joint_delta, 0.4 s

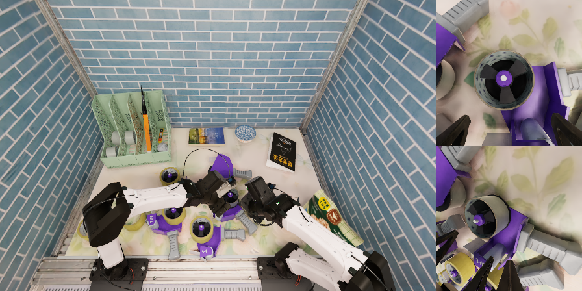R joints 34 57 38 -43 0 75, 198 -168 108, 38 27 -88, -56 -69 -46, 0. L joints -57 104 68 -20 0 0, 243 -76 77, 29 -47 -83, -85 -53 0, 90. Camera -124 -48 880, 64 -1 -77, -1 -100 1

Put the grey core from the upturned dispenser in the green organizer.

R500501494500500494500 L503492505534500499501
